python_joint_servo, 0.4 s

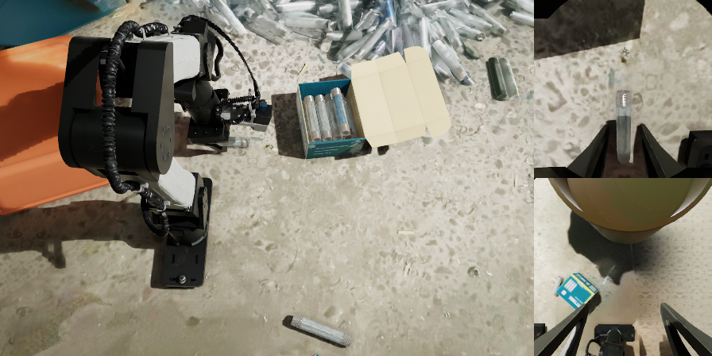R joints -12 78 97 -84 -6 -12, 277 -273 307, 44 0 -90, 1 -100 0, 94. L joints 87 80 36 -46 13 89, 49 417 23, 22 -2 -97, -4 -100 1, 41. Camera 145 1 750, -1 42 -91, 100 3 0
right.servo_j([-0.214, 1.360, 1.697, -1.463, -0.097, -0.205])
right.gripper.move(0.094)
left.servo_j([1.514, 1.395, 0.621, -0.803, 0.226, 1.551])
left.gripper.move(0.041)

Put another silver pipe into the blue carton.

left.servo_j([1.514, 1.418, 0.609, -0.770, 0.226, 1.553])
left.gripper.move(0.042)
